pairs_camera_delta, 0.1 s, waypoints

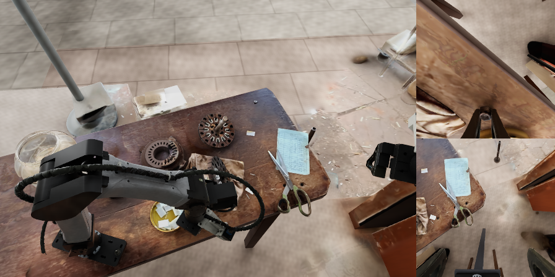R 384 63 512, 10 14 98, 96 23 -13, 93. L -35 248 741, -1 55 83, -50 72 -49, 14. Camera 772, 0 -55 -83

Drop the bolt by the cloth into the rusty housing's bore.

R: position x=+0 y=+0 z=+0 | L: position x=-46 y=-66 z=-20 rotation rx=+2.8 ry=+7.5 rz=-18.1 grip=-14
